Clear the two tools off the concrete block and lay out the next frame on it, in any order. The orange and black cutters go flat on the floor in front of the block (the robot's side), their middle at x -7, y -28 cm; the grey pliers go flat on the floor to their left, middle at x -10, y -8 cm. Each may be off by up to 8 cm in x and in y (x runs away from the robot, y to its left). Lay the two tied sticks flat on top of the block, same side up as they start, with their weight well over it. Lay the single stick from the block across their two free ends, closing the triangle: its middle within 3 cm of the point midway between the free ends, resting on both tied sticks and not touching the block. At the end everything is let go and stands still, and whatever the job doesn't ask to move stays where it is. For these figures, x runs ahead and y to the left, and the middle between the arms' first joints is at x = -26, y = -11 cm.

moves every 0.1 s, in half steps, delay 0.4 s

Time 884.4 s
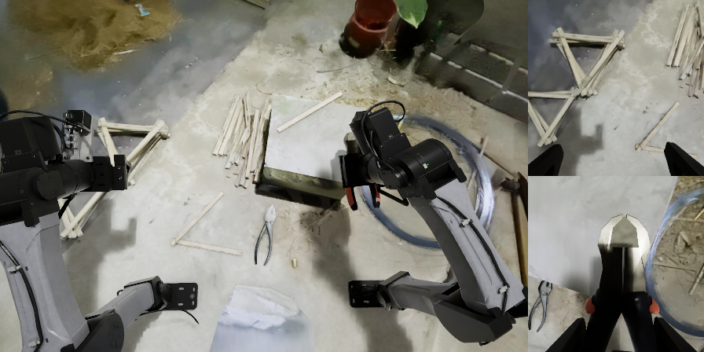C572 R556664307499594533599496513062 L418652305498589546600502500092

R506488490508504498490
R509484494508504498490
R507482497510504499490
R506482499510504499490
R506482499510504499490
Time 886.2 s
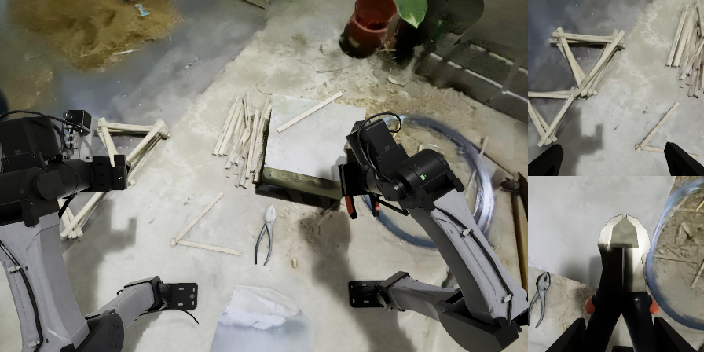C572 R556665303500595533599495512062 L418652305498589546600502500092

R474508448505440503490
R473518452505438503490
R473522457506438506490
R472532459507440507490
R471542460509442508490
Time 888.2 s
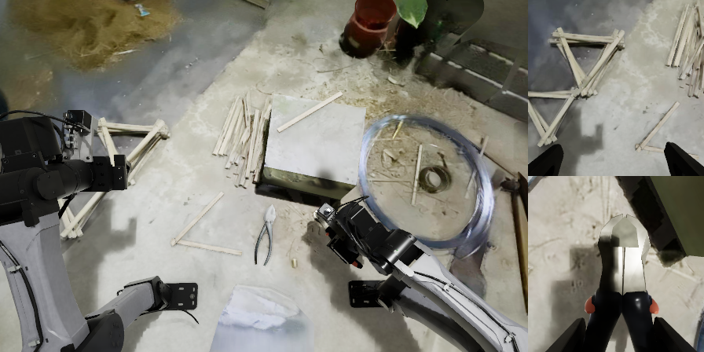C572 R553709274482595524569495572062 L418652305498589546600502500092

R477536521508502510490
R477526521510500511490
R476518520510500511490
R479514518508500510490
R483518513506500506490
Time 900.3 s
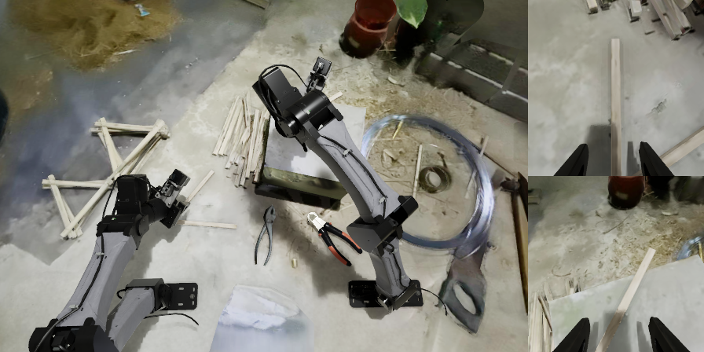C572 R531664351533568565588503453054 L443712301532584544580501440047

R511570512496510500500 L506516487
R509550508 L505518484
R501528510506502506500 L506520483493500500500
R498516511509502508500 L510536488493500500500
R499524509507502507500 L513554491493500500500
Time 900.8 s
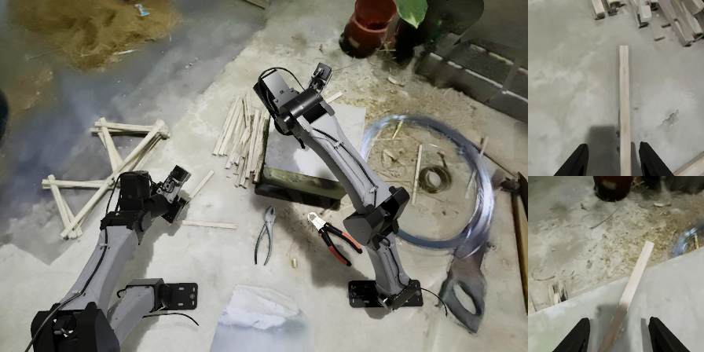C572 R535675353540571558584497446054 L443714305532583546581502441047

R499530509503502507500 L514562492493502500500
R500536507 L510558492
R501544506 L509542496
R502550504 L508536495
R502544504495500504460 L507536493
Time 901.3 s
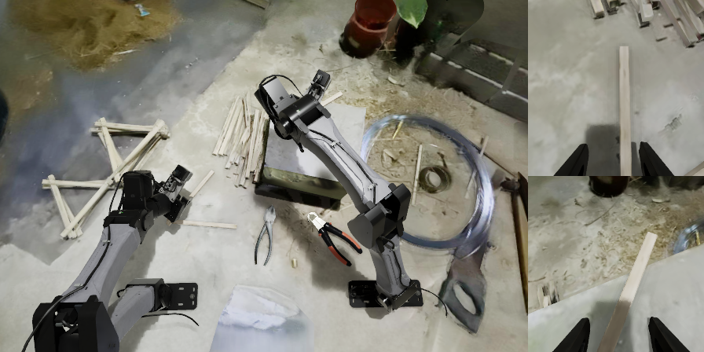C572 R535680354542569559583497445054 L444717306532583545581501441047

R502540504493500503460 L507540488
R507528497490500501464 L507530485497500501460
R505520492487498499484 L506520483497500501460
R505520492487498499488 L506522475493500500474
R505520492487498499488 L506520475492502502489
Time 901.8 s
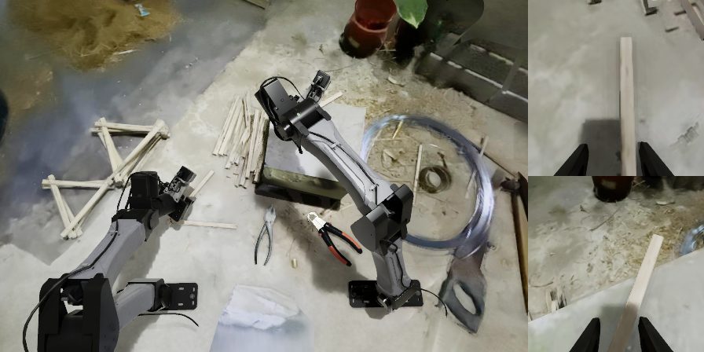C572 R535680355540567563583503444025 L445723307532583545581501441047

R506486490490498501488 L506490475492502502489
R506452490493498503490 L506462475492502502489
R523432482495486504490 L513420480492502502490
R541426472496474502490 L521386489
R558440461491464499490 L530390490493502500490
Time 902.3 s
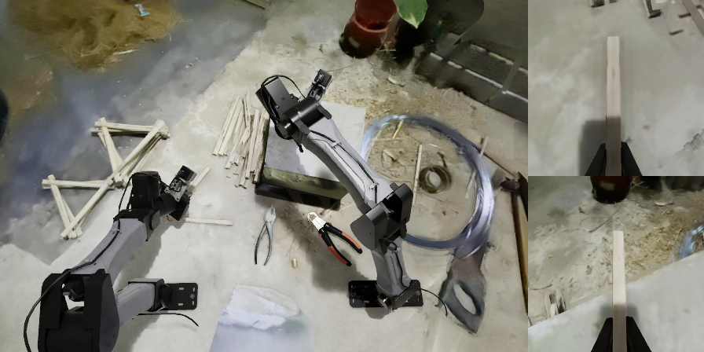C572 R536680356541567562582501443013 L445723308532582547581502441012

R558422468500458507490 L532414480486502500490
R548414476507456511490 L531440470480500502490
R542422479509452513490 L533446471480500502490
R536432480507448511490 L536440480485498502490
R534442479505448510490 L537436486487498501490
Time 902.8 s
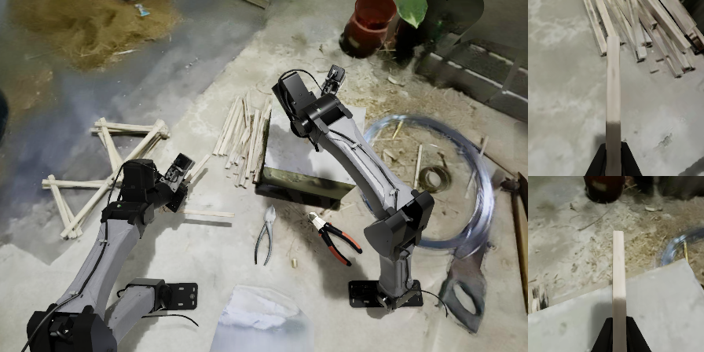C572 R545674352539570560586494450012 L448703312533580550580505440012

R530444479506446509490 L537436490489498503490
R525444478508446510490 L534440491486498503490
R523448479508444510490 L533446492485498505490
R527452477510444511490 L535448494485498505490
R530458474511442509490 L538448493485498505490
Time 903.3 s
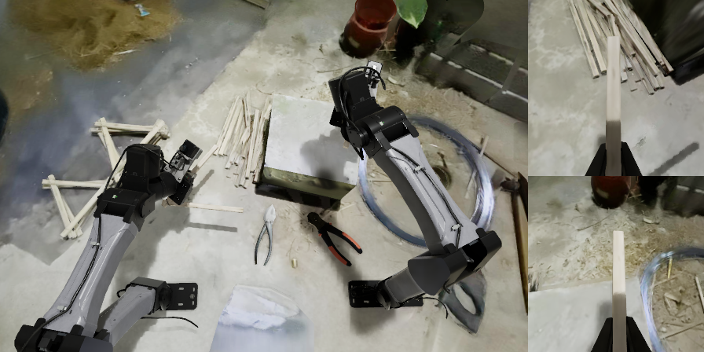C572 R562663346524572565595495471012 L457685313534580549579503439012

R530460471511442509490 L539450494485498505490
R527464472514440509490 L548462499487498506490
R521468473515440510490 L553476502487498506490
R513474472515442510490 L551488501487498506490
R498472480517448511490 L538496500487496506490
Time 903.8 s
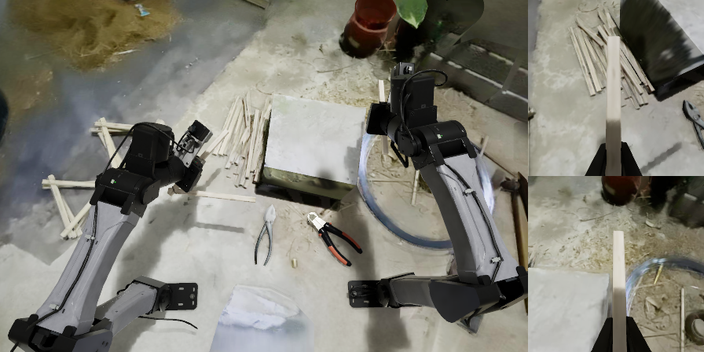C572 R577660340508575565600496492012 L466670317535581547578503438012

R488474481518452509490 L529504499490496505490
R486476482516456508490 L524510499491496506490
R487476480516460508490 L524514499492498505490
R486472482516464508490 L522514499494498506490
R481476481514468509490 L517512499495498504490
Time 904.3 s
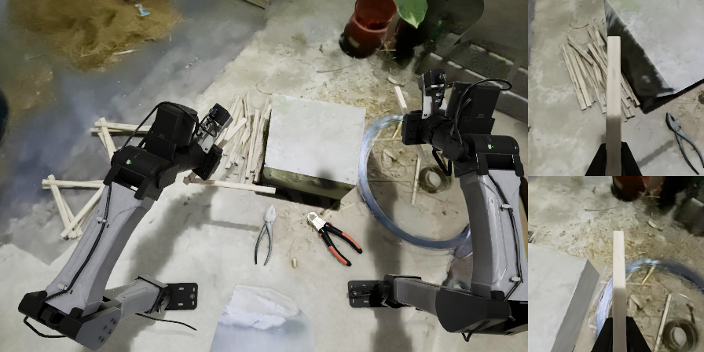C572 R589660337493576565599499512012 L477663320536582545578501437012

R478478479512470507490 L516508501
R478478479512472507490 L518506502
R481478481512472507490 L518506502
R480478483514474509490 L517508499
R475476487514478509490 L511508497
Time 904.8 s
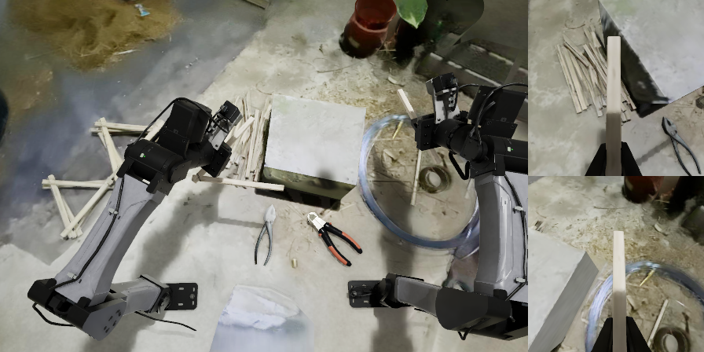C572 R593660335485575565597499524012 L481665321535583543578500437012

R470476491514480509490 L508506498
R468478491511482509490 L506504499
R469478490511484509490 L504504498
R470478491511486509490 L505506496
R471476494511488509490 L505506496
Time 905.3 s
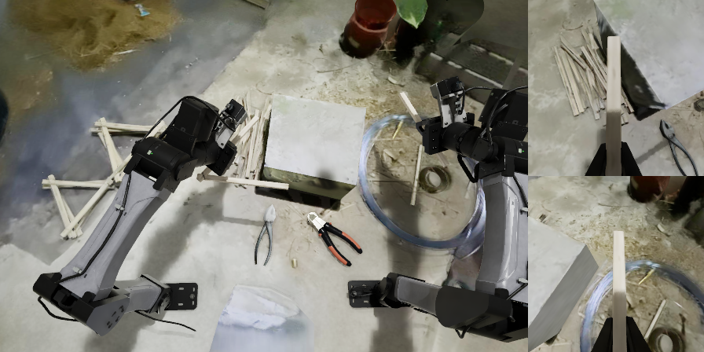C572 R595660334481575564596499529012 L483665322535583543578500437012

R471476494511488509490 L505506496
R471476494511488509490 L505506496
R473476495512488507490 L505506496
R473476495514488509490 L505506496
R473476495514488509490 L502506497
R473476495514488509490 L499506497
R473476495514488509490 L498504496
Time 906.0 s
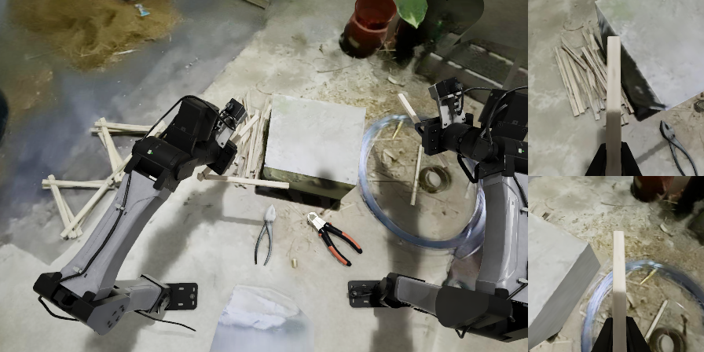C572 R594660333480575563595500530012 L483665322534583543578500438012

R473476495514488509490 L498504496
R476474497512488507490 L498502496
R480474502513490506490 L498504496
R488480504510492504490 L498502496
R491486506508496503490 L498502496
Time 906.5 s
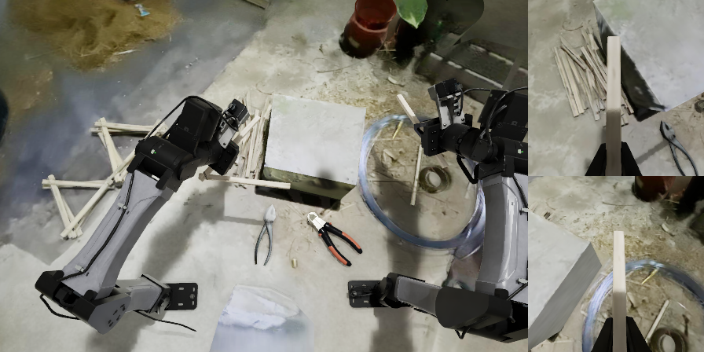C572 R593661332478575563595501532012 L484665322534584543578501438012

R494488506506496502490 L498504496
R495490504506498502490 L498504496
R495490504506496502490 L498504496
R495490504506498502490 L526506507
R495490504504498500490 L554508520
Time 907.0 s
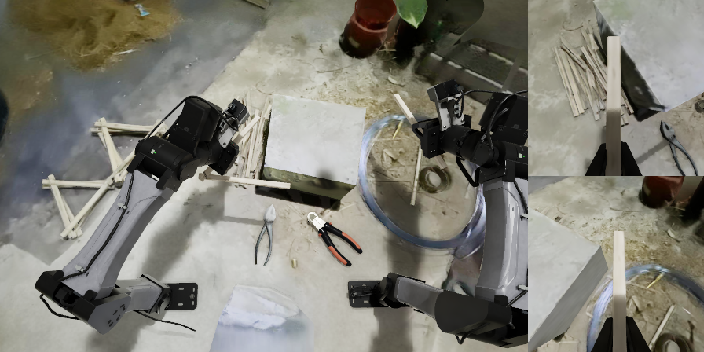C572 R592659332475572564594502534012 L484665322534584543578501438012

R497490505 L549508519
R497490505 L554510522500500500490
R497490505 L556506528
R497490505 L572500536504500498490
R497490505 L581506537
R497490505 L578510537
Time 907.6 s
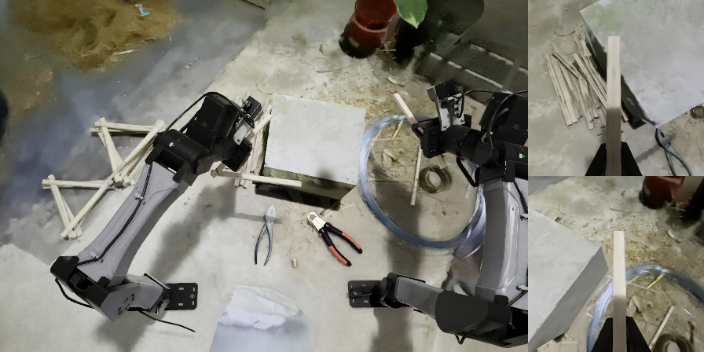C572 R591659332475572564594502535012 L492667325534585541577500436012

R497490505 L575510538503498499490
R497490505 L574510537
R497490505 L571514533500498500490
R497490505 L549514524
R498492503 L535522515
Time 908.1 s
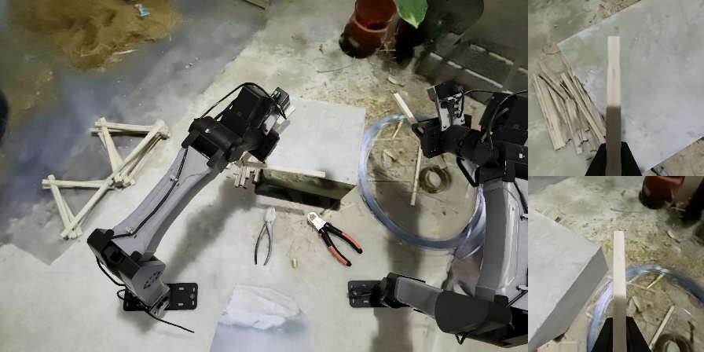C572 R591659332475572564594502535012 L507667332536583543576501435012

R498492503 L526528512
R499492502 L528530515
R499494502 L528540513497498505490
R499494502 L522546509496500507490
R499494502 L518548509494500506490
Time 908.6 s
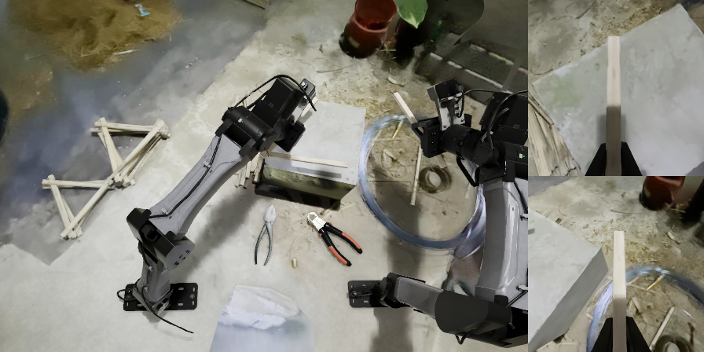C572 R591658332474572565594502535012 L521669338537582544576500435012

R497494501 L512546507494498506490
R499494502 L508542505497498505490
R499494502 L505536503
R499494502 L503534502
R499494502 L502538504
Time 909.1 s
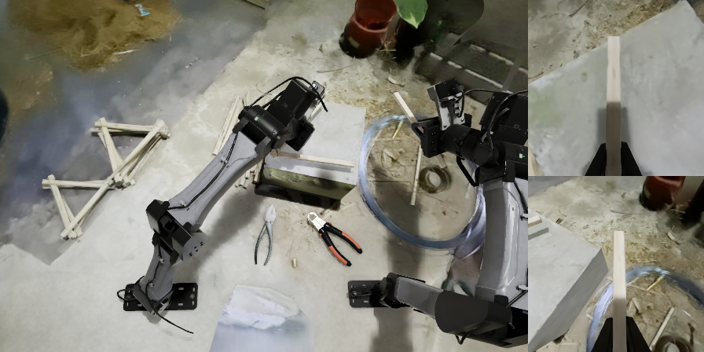C572 R591658332474571565594502535012 L526676340536584542576500435012

R499494502 L501530506
R500500500 L500500500500500500490
hold
hold
L500506500
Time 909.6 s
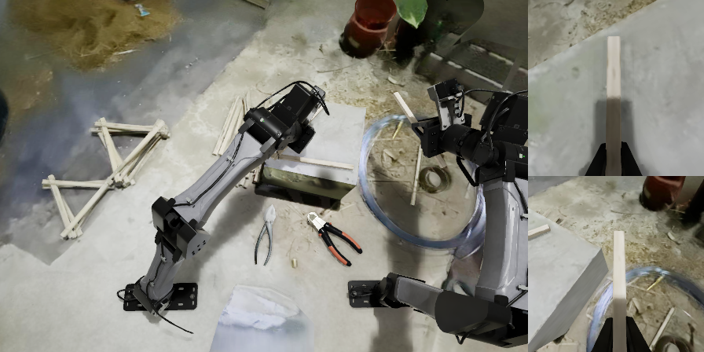C572 R591658332474571565594502535012 L526680340534585541576501435012

L498512499
R499504497 L498512499
R499504497 L498510499
R499506497 L498510499
R499508497 L498508499
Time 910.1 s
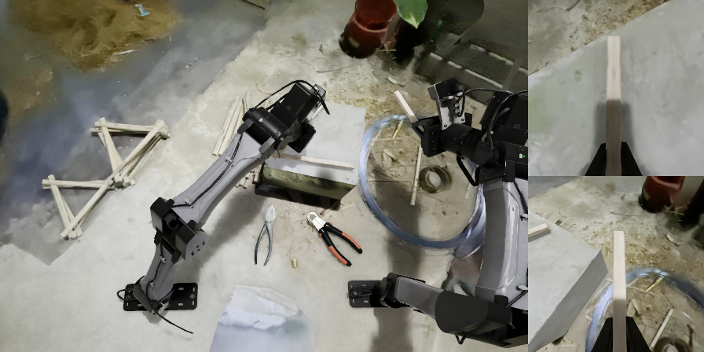C572 R591658333474571566594501535012 L527679340535584542576501435012

R499506497 L500530500
R498504496 L499552502498500503490
R498504496 L499552502498500503531
R498504496 L499542502498500503531
R499504497 L496542502497498505524
R499504497 L487542509496496507500
R499504497 L487542509494496506500
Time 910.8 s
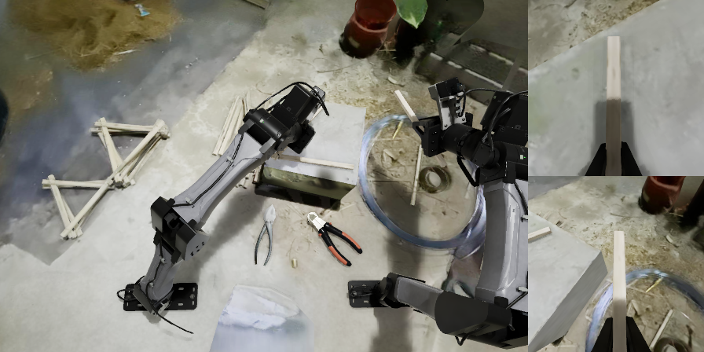C572 R591657333474570566594501535012 L527680340535584542576501435018

R499504497 L487542509494496506500
R473504495 L482514503496496507500
R448502493 L476484497497496505500
R446502492 L474478496497496505500
R446500496497506501490 L464462482
R448500500498512499490 L451458469
R441504503497514498490 L439448457
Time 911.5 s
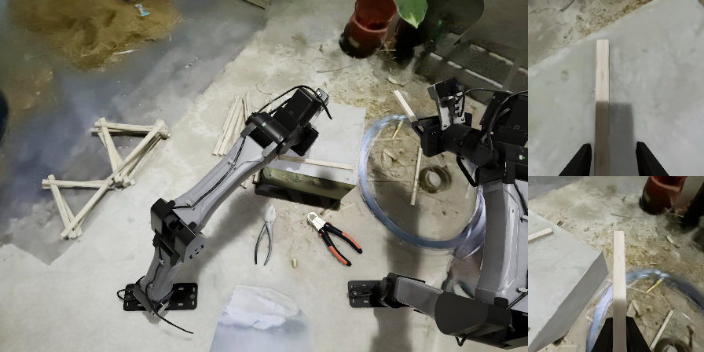C572 R587657332472570565593501538012 L528680338536584541575501434041

R433504501497514498490 L426438441500498500539
R440500502498516499490 L419436433503498499539
R443500504498518499490 L417446429504498498520
R470498507501518498490 L446458459505498496500
R471506512501518498490 L451466462505498496500
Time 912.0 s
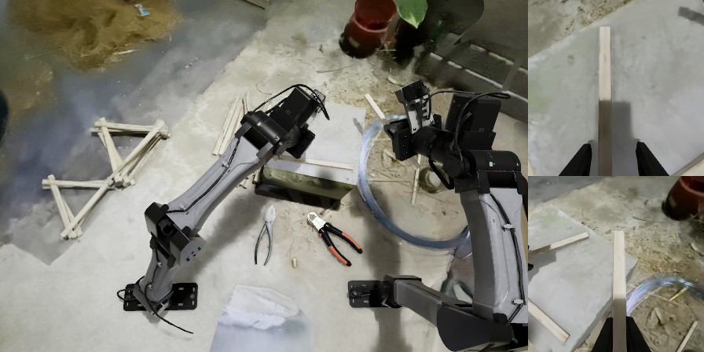C572 R572656330469571564591502542012 L524676334534586539575501434050

R463512517502518497490 L449472461505498496500
R448520519502516497490 L434476444
R462520519501514498490 L450466459506498494500
R486540529499518497490 L452458460509498494500
R500556538499518497490 L448466455506498494500
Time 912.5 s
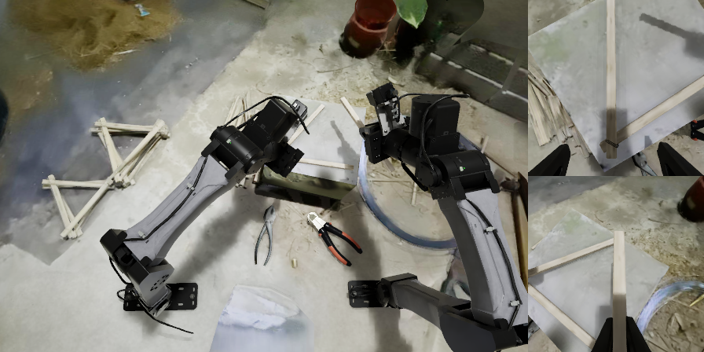C572 R558656329469571563591502541012 L511669321532587538575501434079

R497568538498516496490 L440478446
R498556537498514496490 L448478455
R499532532501512498490 L453478459
R504516528502512497490 L455488462
R504514524502510497490 L456496461
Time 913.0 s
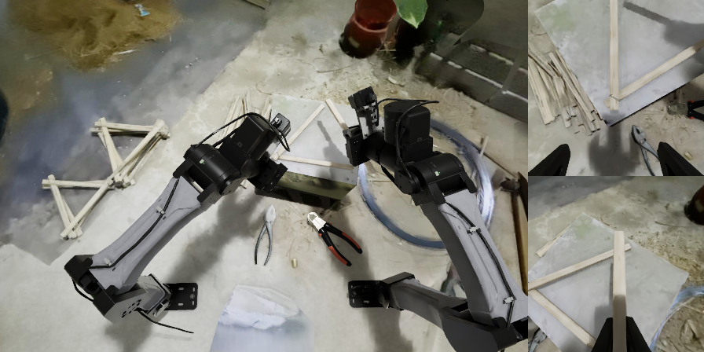C572 R551660329469571564591502541012 L503665313533586539576501435079

R506516520499510497490 L459498464
R504518519499510497490 L464498468
R505520518498510496490 L466498472
R505520518498510496490 L469500474
R507520516498510496490 L468500475
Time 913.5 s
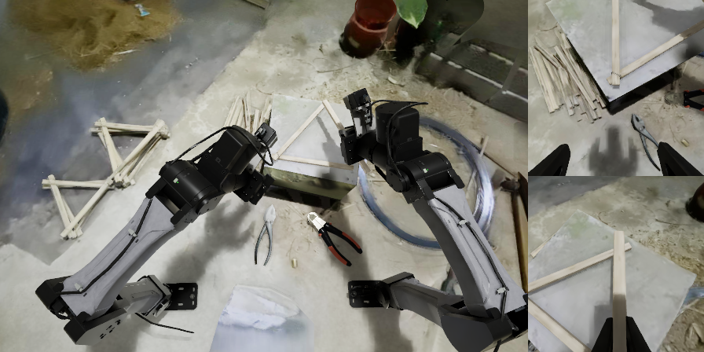C572 R550663331470570565592502540012 L497660306535584541576501435079

R507520516498510496490 L469500474
R507520516498510496490 L468500475
R507520516498510496490 L473502479
R507520516498510496490 L477504483
R505520515498508496490 L482504487
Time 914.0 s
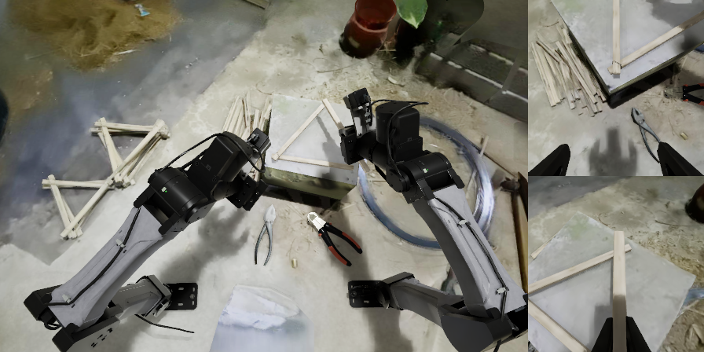C572 R550663331470570565592502540012 L494659303535584541576501435079

R504516509498506496490 L481506488
R503508507 L481506488
L481506488
L483506489
L483504489
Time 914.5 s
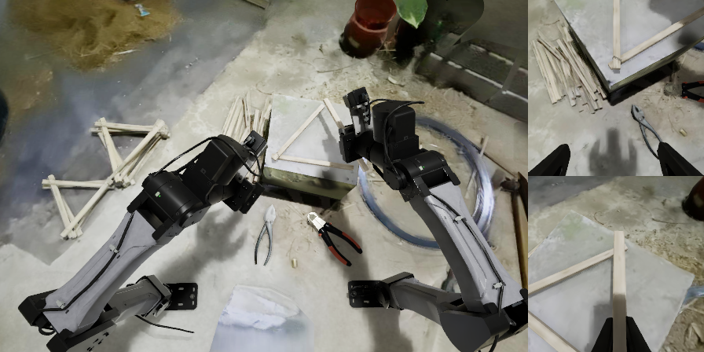C572 R550665332473571565593501537012 L493659302535584541576501435079

L483504489
L483504489
L483504489
L483504489
L485502490
L486502491
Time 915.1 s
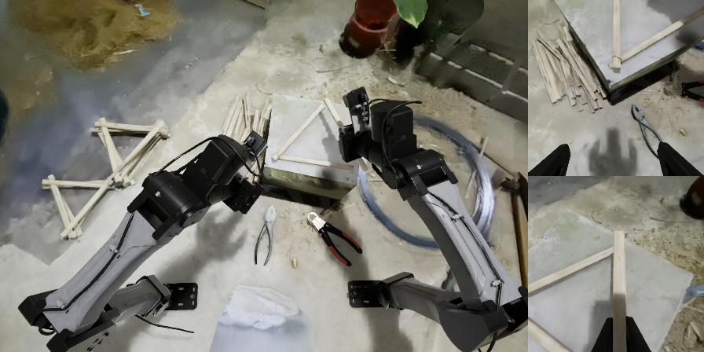C572 R551665333474571565593501536012 L493659302535584541576501435079

L486502491
L490500494
L492500497
L492502497
L492502497
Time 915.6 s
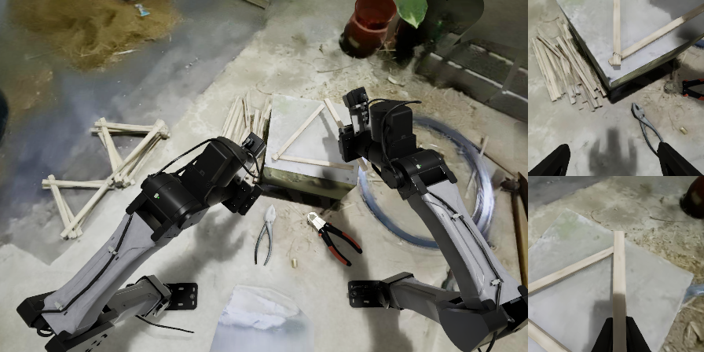C572 R551666333475571565593501536012 L491659301534585541576501435079

L492502497
L492502497
L492502497
L492502497
L494500498
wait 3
R496514507
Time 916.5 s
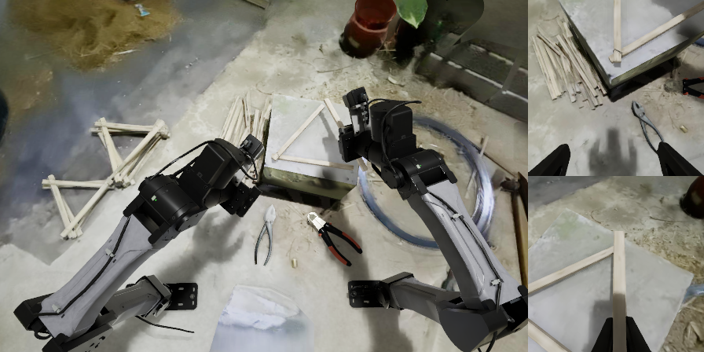C572 R551666333475571565593501536012 L491659300534585541576501435079

R492530516
R491546522
R492560521
R494554517
R495544516
R494532513
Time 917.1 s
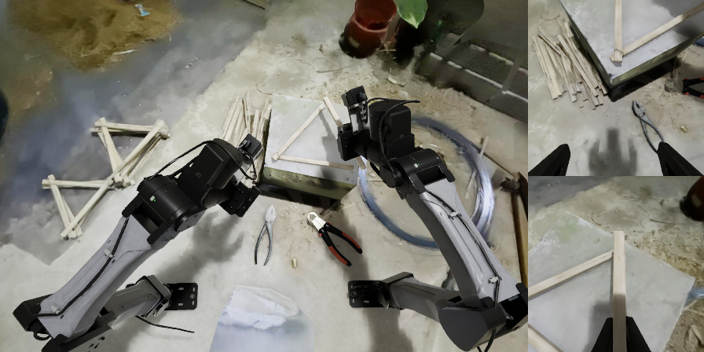C572 R550667334474571566593501536012 L490659300534585541576501435079

R496528510
R498526506
R500528504
R499526502
R501526498
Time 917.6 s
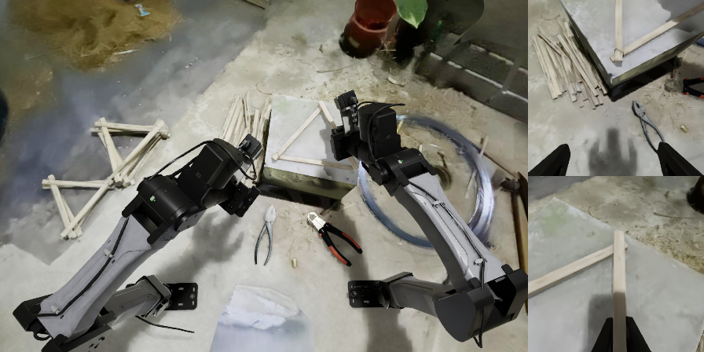C572 R549676338474571565593501536012 L490659300534585541576501435079

R500524496496502500530
R502524494496502500530
R503522492496502500523
R504520493
R503516495
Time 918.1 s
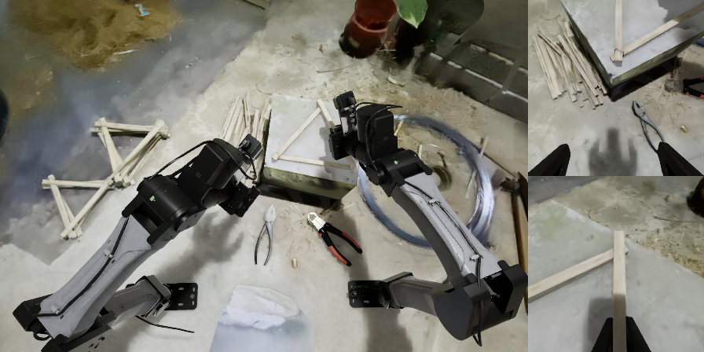C572 R548677339474569567593501536018 L490659300534585541576501435079

R503514495
R507484485
R510454476
R515412462495500497538
R519370451497500498538
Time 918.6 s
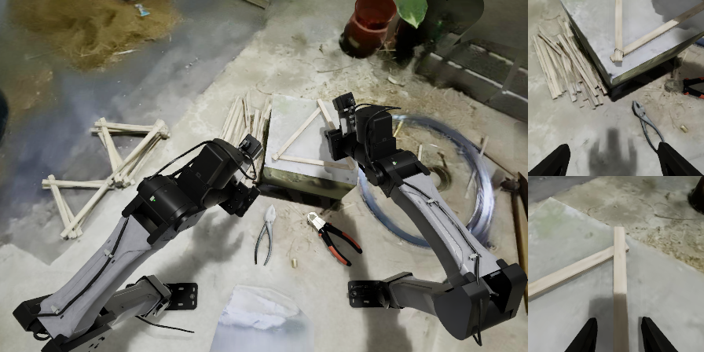C572 R548678339474570567594501535041 L490659300534585541576501435079

R528356430498500499521
R534364408
R536422405490500496500
R533470414487500494500
R527506427485500493500
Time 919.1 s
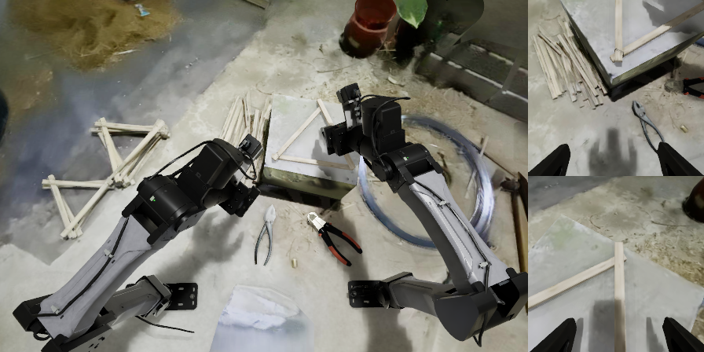C572 R548666338474569568594501535079 L490659300534585541576501435079

R523514441487500494500
R519514451489500495500
R518512452490500496500
R517510454492500497500
R519508455492500497500
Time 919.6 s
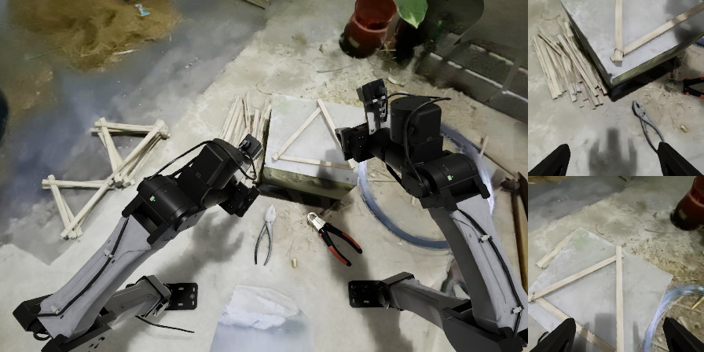C572 R552650327473568568594501535079 L490659300534585541576501435079

R518506457494500498500
R515508465494500498500
R512510470494500498500
R512510474492500497500
R512510474492500497500
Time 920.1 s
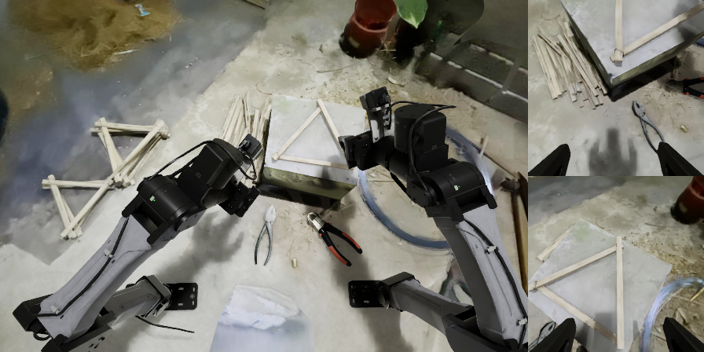C572 R554650323474569568594501535079 L490659300534585541576501435079

R510510476492500497500
R510508476494500498500
R509508478
R509506478
R509508478
